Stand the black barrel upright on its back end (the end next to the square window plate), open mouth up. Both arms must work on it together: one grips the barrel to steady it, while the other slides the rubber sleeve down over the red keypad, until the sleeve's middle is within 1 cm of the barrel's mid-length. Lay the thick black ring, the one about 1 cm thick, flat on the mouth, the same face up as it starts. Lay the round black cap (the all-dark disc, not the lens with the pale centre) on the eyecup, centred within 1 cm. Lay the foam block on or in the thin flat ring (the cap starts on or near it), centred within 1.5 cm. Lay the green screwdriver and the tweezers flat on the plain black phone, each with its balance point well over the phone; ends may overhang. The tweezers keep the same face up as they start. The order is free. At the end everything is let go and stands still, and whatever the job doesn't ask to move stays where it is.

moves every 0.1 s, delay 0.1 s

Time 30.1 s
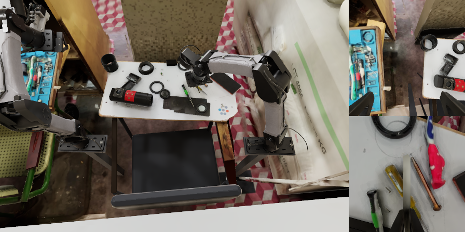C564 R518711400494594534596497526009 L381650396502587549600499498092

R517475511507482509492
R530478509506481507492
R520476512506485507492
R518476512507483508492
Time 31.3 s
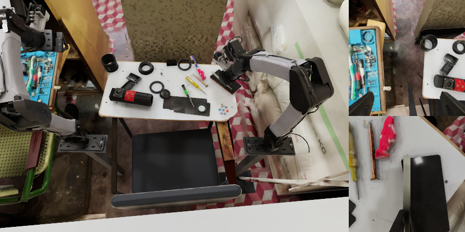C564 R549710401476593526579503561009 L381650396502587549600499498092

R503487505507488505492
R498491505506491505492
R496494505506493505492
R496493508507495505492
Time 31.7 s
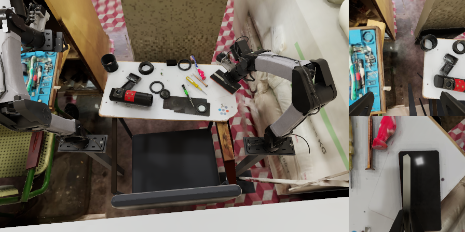C564 R552711400473593524573504568009 L381650396502587549600499498092

R496494510507496505492
R496494511507497505492
R496495511507497505492
R496494510506498505492
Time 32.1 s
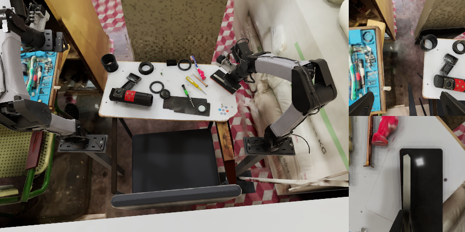C564 R553713400472593524572503570009 L381650396502587549600499498092

R496493510506498505492
R495491510505498505492
R495490510505498505492
R495490509505499504492
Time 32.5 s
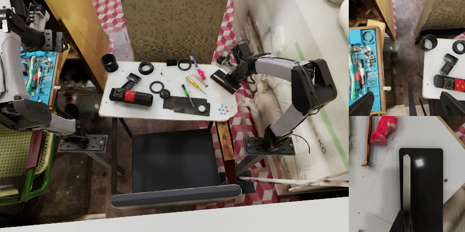C564 R553713400472593524571503570009 L381650396502587549600499498092

R495490509505499504492
R496491508504499504492
R497492507504499503492
R498493505503500502492
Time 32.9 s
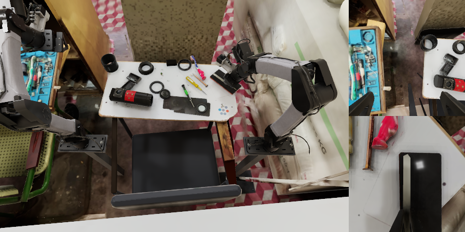C564 R553713401469591526570503571009 L381650396502587549600499498092

R498494503
R498495501
R499495501
R499497500
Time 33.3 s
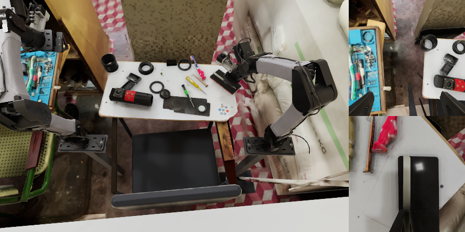C564 R552712402468591528570503571009 L381650396502587549600499498092

hold
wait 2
R501505501
R502509502
R503513503
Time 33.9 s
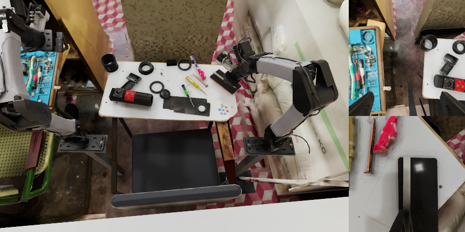C564 R552711403468590529570502571009 L381650396502587549600499498092

R504516501
R504519500
R504520499497500499492
R503522499497499499492
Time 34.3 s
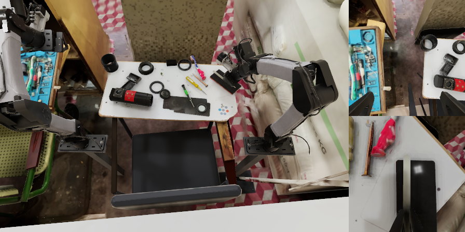C564 R552712404467589531571501571009 L381650396502587549600499498092

R504524498496499498492
R504522497496500498492
R504518497496500498492
R504516497496500498492
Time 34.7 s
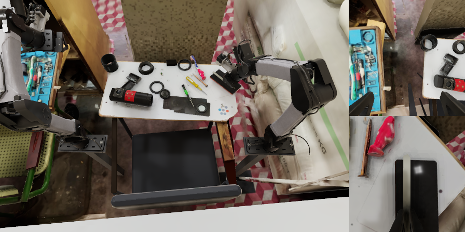C564 R552714404467589531570501571009 L381650396502587549600499498092

R504515497496500498492
R504515497496500498492
R504515497496500498492
R504513497497500498492
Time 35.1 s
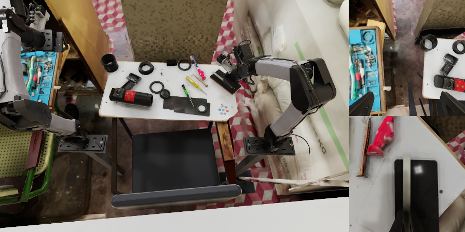C564 R552715404467589530570502571009 L381650396502587549600499498092

R503508497
R501504498
hold
hold
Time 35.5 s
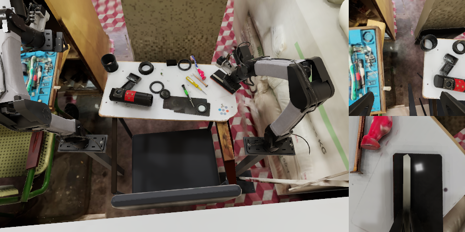C564 R553718403468590529570502571009 L381650396502587549600499498092

hold
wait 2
R501500500499500500514
R501500500500500500512
R500500500500500500510
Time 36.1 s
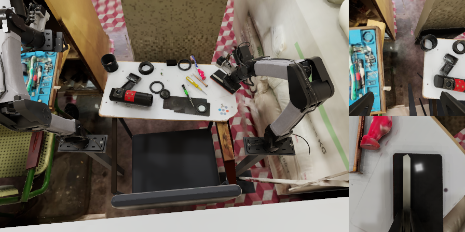C564 R553718403468590528570503571015 L381650396502587549600499498092

hold
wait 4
R500489500
R500478500
R492464497499502499500
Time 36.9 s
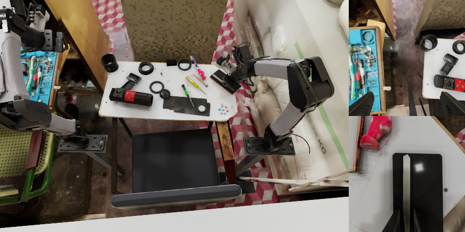C564 R553718403468591528570503571020 L381650396502587549600499498092

R483450496498505499500
R471454492498508498500
R464468485497511497500
R468485480494513495500
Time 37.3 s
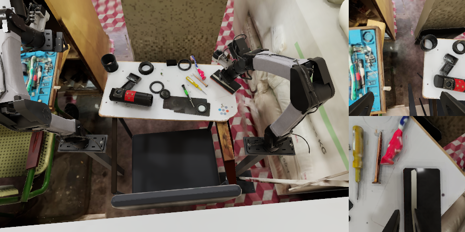C564 R545708404467590528571504571020 L381650396502587549600499498092

R470493481493516494500
R469496485494517494500
R470498486494517494500
R469498486495517494500
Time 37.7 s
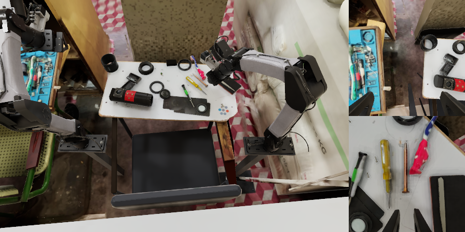C564 R530706397473593525577506564020 L381650396502587549600499498092

R469498488495518494500
R470498488495517493500
R473500487495516493500
R478501488496515493500
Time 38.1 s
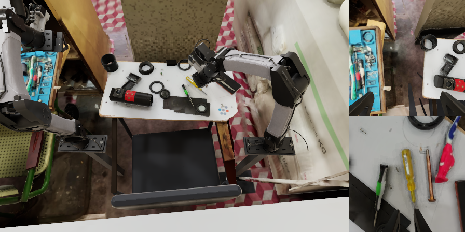C564 R518706395477594523583507556020 L381650396502587549600499498092

R484502489497514493500
R488502491497513493500
R493501493498511494500
R496502494499509494500
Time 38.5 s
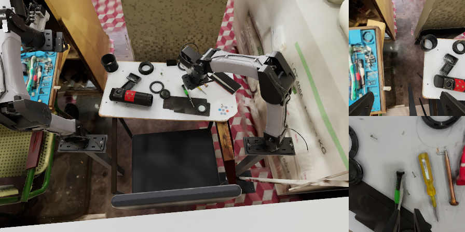C564 R509708392481596521588507547020 L381650396502587549600499498092

R499503495499508494500
R499504495500506494500
R499504496500506494500
R500503496500505495500
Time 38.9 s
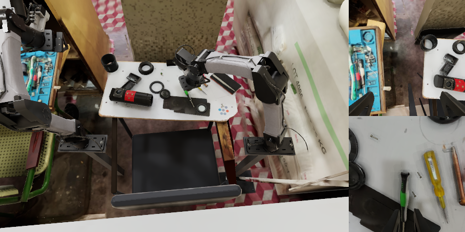C564 R507710391483596520590507543020 L381650396502587549600499498092

R499502497500505495500
R500501498500505495500
R501499498501504495500
R503498497501503495500
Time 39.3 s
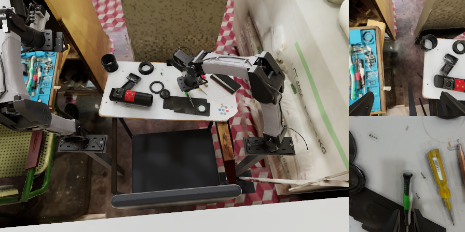C564 R506712391485597520592507540020 L381650396502587549600499498092

R505497498501502495500
R505497498501502495500
R504497498501502495500
R504498498501502496500
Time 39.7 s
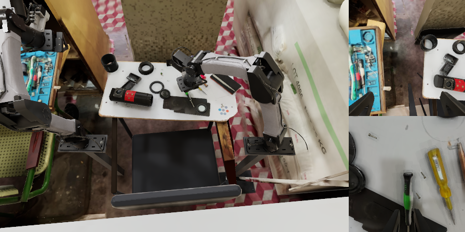C564 R506712391486597520592505539020 L381650396502587549600499498092

R504499498501501497500
R504501499
R502501500
hold
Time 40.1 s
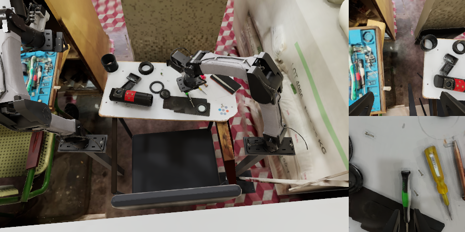C564 R507711390489597521593502538020 L381650396502587549600499498092

hold
hold
R500507497500499501513
R501512494500499501513
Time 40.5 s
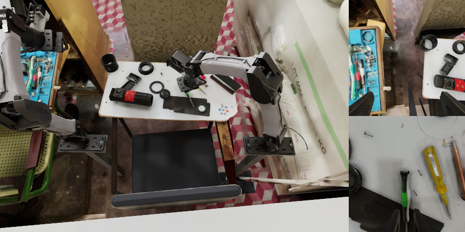C564 R507711390490597521593502538023 L381650396502587549600499498092

R502517492499498500507
R500513493
R496510498501499503500
R496510500501499504500
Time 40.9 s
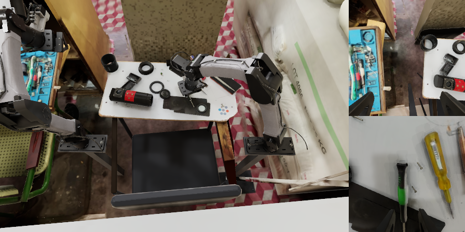C564 R508715388492598519592500539033 L381650396502587549600499498092

R497512500501499503500
R496512501501499503500
R495512502501499503500
R496513501
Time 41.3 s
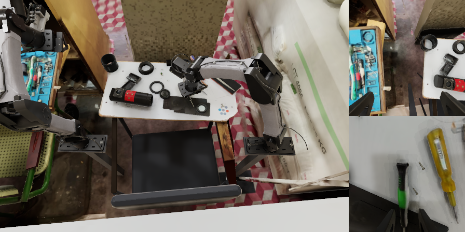C564 R508717388491598520592500539033 L381650396502587549600499498092

R497512500
R497508500
R497506500
R497505500
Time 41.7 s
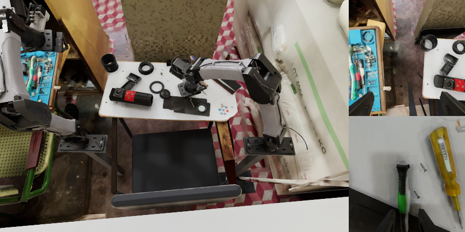C564 R508719388491598520592500539033 L381650396502587549600499498092

R498505500
R498505500
R498504500
R497502500
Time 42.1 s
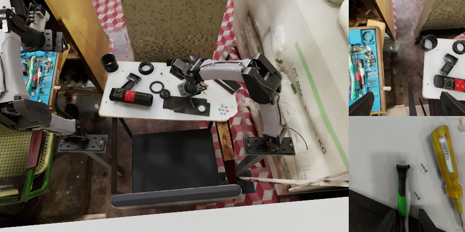C564 R508720388491598520592501539033 L381650396502587549600499498092

R498501500
hold
hold
hold
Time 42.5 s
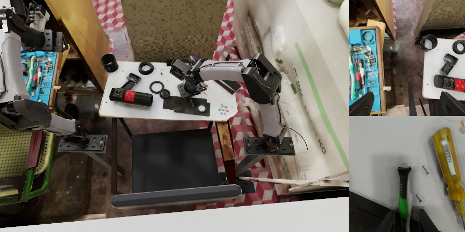C564 R508720388490597521592502539033 L381650396502587549600499498092

hold
R500500499500500500495
R500500499500500500495
R500500499500500500494
R500499500500500500494
